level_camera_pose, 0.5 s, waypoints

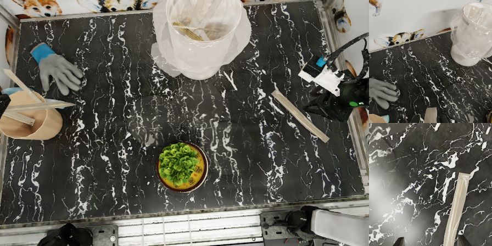R 315 563 198, -37 91 18, 55 6 83, 45. L -328 386 139, 40 46 79, 91 -10 -40, 18. Camera 746, -1 97 24, 100 1 0
R579641300463591518555506583045 L418597285540546579591490460018

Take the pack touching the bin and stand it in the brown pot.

R595642297477595521572503569045 L399594284515561577599493486000
